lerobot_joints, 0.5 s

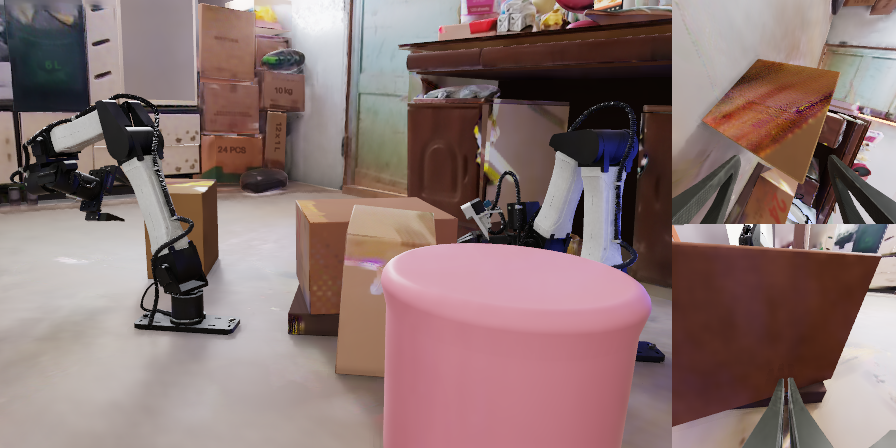R joints 26 96 23 60 -62 -12, 225 -123 125, 2 99 -11, 100 -2 0, 5. L joints 67 113 96 -84 65 5, 277 659 199, 80 -43 -41, 43 -7 90, 89. Camera -1049 4 439, 98 10 -20, 10 -99 2
{"right_j1.pos": 26.1, "right_j2.pos": 95.9, "right_j3.pos": 22.8, "right_j4.pos": 59.6, "right_j5.pos": -62.2, "right_j6.pos": -12.0, "right_grip.pos": 5, "left_j1.pos": 66.7, "left_j2.pos": 113.3, "left_j3.pos": 95.9, "left_j4.pos": -83.8, "left_j5.pos": 65.0, "left_j6.pos": 4.6, "left_grip.pos": 95}

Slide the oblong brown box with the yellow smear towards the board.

{"right_j1.pos": 26.1, "right_j2.pos": 95.9, "right_j3.pos": 22.8, "right_j4.pos": 59.6, "right_j5.pos": -62.2, "right_j6.pos": -12.0, "right_grip.pos": 5, "left_j1.pos": 53.3, "left_j2.pos": 133.3, "left_j3.pos": 107.0, "left_j4.pos": -73.5, "left_j5.pos": 56.1, "left_j6.pos": -22.2, "left_grip.pos": 96}
